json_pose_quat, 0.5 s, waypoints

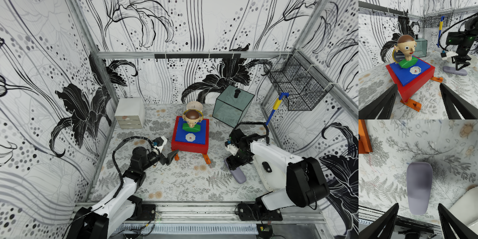R 217 -228 70, -2 -1 -100, 42 -91 0, 79. L 262 128 204, 64 -76 -13, -76 -65 0, 79. Camera -137 80 901, 63 1 -77, 0 -100 -1
{"right": {"position": [0.217, -0.228, 0.070], "rotation": [0.004, 0.977, 0.215, -0.013], "gripper": 0.079}, "left": {"position": [0.262, 0.128, 0.204], "rotation": [0.277, 0.682, -0.315, 0.599], "gripper": 0.079}}

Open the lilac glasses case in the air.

{"right": {"position": [0.222, -0.227, 0.042], "rotation": [-0.001, 0.978, 0.210, -0.001], "gripper": 0.080}, "left": {"gripper": 0.080}}
